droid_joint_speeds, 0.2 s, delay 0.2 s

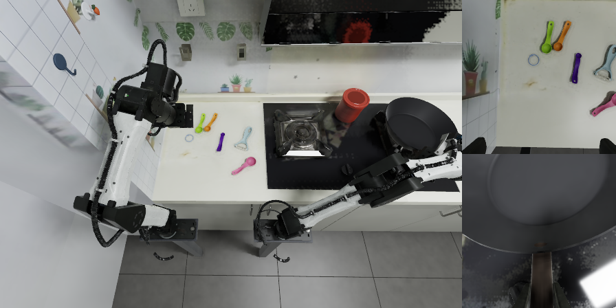R joints -74 133 123 -59 -35 -30, 235 -692 130, 64 -14 -76, -50 -82 -27, 18. L joints -16 77 99 -84 -7 -15, 275 152 303, 48 -1 -88, 1 -100 2, 94. Camera -168 -45 887, 48 3 -88, 2 -100 -2

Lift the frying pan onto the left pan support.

[0.01, -0.04, 0.04, 0.01, -0.02, 0.00, 1.00, 0.00, 0.00, 0.00, 0.00, 0.00, 0.00, 0.00]
